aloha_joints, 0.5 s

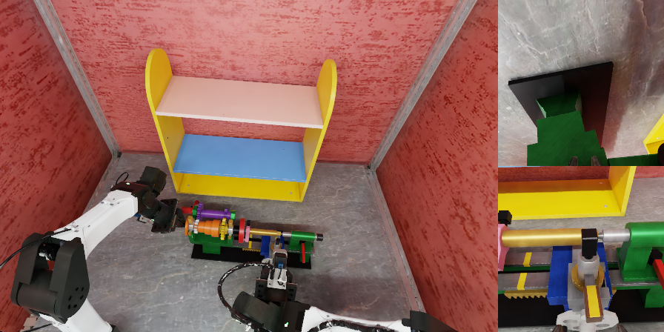R joints 73 73 35 -23 64 59, 217 -119 148, 92 -8 -38, -8 -100 1, 34. L joints -9 99 73 -50 24 -96, 345 177 118, 15 -44 -89, 98 -7 20, 9. Camera -60 -33 882, 66 0 -75, 4 -100 3
[-0.165, 1.720, 1.266, -0.870, 0.420, -1.676, 0.10, 1.269, 1.277, 0.606, -0.410, 1.122, 1.034, 0.37]

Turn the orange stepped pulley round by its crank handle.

[-0.164, 1.722, 1.353, -0.917, 0.418, -1.673, 0.00, 1.269, 1.277, 0.606, -0.410, 1.122, 1.034, 0.37]
